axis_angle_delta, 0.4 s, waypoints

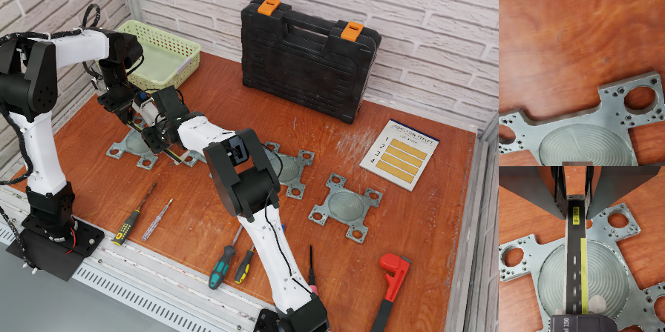R 302 237 65, 17 72 -67, 96 -29 -6, 36. L 326 334 63, -7 0 -100, 96 -28 -7, 16. Camera -236 -295 882, 55 25 -80, 42 -91 0

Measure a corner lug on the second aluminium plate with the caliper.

right position: -4.0 -11.2 0.0; rotation: 0.40 0.43 0.81 10.5; gripper: 2.1
left position: -5.7 -11.5 0.8; rotation: 0.42 0.39 0.82 10.8; gripper: 0.0
